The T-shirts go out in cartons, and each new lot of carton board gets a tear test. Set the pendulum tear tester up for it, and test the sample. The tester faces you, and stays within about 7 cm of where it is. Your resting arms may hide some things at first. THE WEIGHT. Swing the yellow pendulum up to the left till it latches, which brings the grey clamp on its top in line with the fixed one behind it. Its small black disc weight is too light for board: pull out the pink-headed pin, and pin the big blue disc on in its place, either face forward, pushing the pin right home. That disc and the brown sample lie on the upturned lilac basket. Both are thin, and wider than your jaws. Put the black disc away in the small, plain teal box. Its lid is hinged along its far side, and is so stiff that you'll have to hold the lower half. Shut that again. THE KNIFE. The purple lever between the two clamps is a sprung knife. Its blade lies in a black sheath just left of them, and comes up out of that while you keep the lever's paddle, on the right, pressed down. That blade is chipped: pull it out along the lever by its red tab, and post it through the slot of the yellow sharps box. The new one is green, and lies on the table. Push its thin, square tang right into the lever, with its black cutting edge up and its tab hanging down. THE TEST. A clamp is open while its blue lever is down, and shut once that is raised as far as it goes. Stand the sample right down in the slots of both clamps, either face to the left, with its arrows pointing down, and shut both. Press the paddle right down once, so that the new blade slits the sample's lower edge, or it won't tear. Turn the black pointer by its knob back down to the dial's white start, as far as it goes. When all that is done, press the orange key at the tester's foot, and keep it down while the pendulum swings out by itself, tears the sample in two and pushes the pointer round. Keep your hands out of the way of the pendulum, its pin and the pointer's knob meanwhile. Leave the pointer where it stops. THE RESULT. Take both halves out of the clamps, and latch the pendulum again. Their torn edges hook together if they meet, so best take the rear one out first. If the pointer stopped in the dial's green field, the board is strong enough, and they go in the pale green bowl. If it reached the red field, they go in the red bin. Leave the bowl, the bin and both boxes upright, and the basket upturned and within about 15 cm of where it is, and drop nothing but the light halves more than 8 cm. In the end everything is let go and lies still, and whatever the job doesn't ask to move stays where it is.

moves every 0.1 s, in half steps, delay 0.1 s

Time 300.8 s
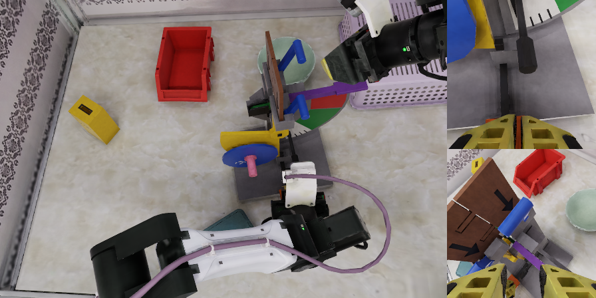C565 R523631341432566532562529573025 L510699312499564577600500501001

R579566515521478449474 L485502481474520500500
R574572521523480452491 L491494489484512495500
R570576526523484456500 L499490488490510495500
R568580526520490463500 L505490486491508493500
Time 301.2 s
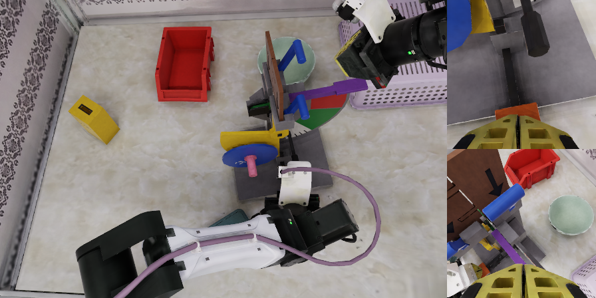C565 R527635343438571533554507584000 L508701311502572570600503494000

R563568514508496469500 L505490486491508493500
R560546502503502478500 L505490486493508492500
R558532494499506482500 L505490486493508492500
R557538488493510482500 L505490490496506494500
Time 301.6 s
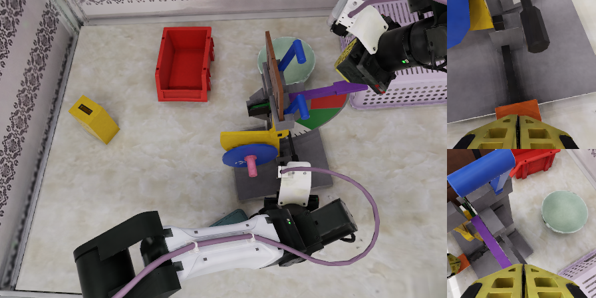C565 R528642346441573533548499588000 L507701310503573568600503492000

R559538482489510483500 L508492493498504494500
R559534480489512485500 L504498496
R559532478489512485500 L502502498
R557530480491510485500
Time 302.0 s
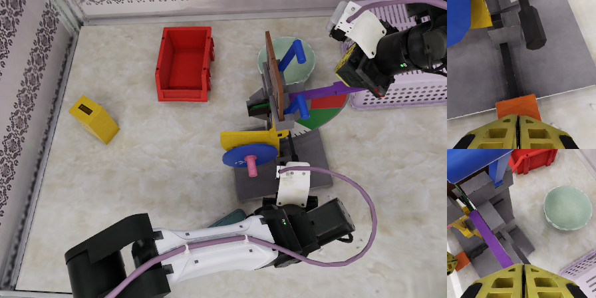C565 R528645345442575531548501588000 L507700309506574567600501490000

R555524486493510484500 L504498500
R555520486493510486500 L504498502
R555520486493510486500 L504498502
R555520486493510486500 L502498502
R555520486493510486500 L502498502
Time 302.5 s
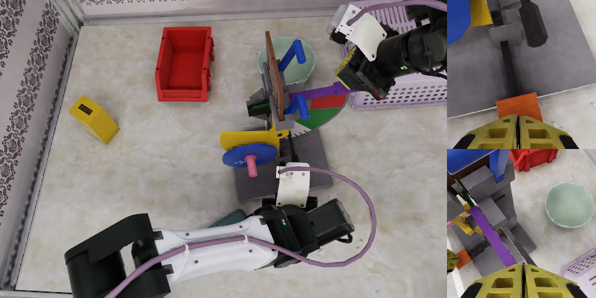C565 R529646345442575531548501588000 L507700309506574567599501490000

R547518487493510486500 L502498502
R529516486493506488500
R513514487493502492500
R505510490496500496500
